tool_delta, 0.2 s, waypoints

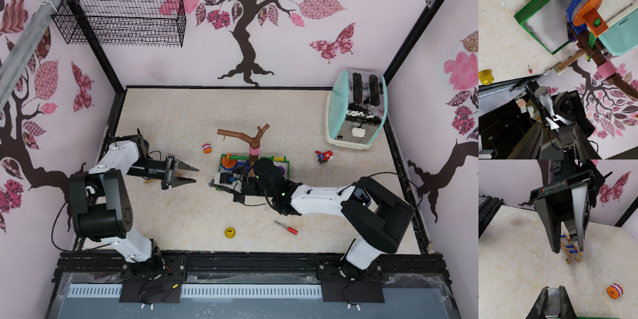R -68 769 345, -94 29 19, 11 -28 95, 13. L -139 760 370, 93 36 0, 22 -57 79, 31. Camera 918, 0 87 49, 100 0 0

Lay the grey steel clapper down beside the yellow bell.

R449457509519462517487 L496500481505512543501
